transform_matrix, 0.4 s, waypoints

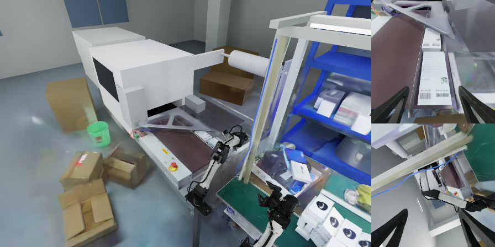R 210 -75 293, 45 88 -16, -43 6 -90, 94. L 488 434 142, 6 83 -55, 100 -7 0, 93. Camera -572 -286 1244, 53 61 -59, 75 -66 0
right matrix: 0.779 -0.433 0.454 0.210 -0.480 0.056 0.876 -0.075 -0.405 -0.900 -0.164 0.293; gripper: 0.094
left matrix: 0.037 0.997 0.061 0.488 0.547 -0.071 0.834 0.434 0.836 0.002 -0.548 0.142; gripper: 0.093

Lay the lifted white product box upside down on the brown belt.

done
